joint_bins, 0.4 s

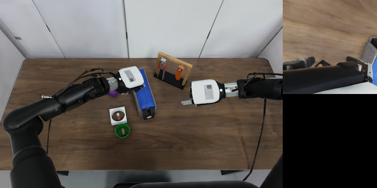R joints -91 -60 133 -1 -45 -10 -48, 402 -190 141, 17 4 -98, -22 97 0, 65, tips -50 115 172, -46 197 168, -39 123 101, -55 122 97, -76 121 92. L joints -61 42 -67 -4 33 0 -24, 466 60 122, 8 3 -100, 28 -96 -1, 15, tips 28 139 173, 26 171 172, 27 120 107, 46 120 106, 66 124 106. Camera 71 40 828, 47 -2 -88, -4 -100 0

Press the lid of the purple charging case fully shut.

128 128 128 128 128 128 128 194 128 128 128 128 128 128 128 128 128 128 128 128 128 128 128 136 135 127 157 142 112 154 31 128 128 128 128 128 128 128 128 128 128 128 128 128 128 128
